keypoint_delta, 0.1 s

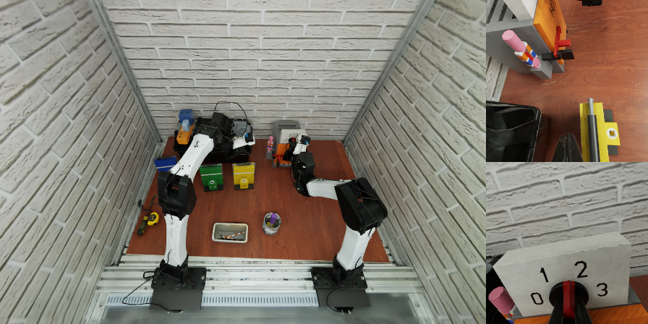R 239 665 641, -1 0 100, 98 19 1, 9. L 8 664 584, 69 69 23, 8 25 -97, 0. Camera 885, 1 78 62, 100 -1 0

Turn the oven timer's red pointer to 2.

R500501500507495500490509500 L500500500
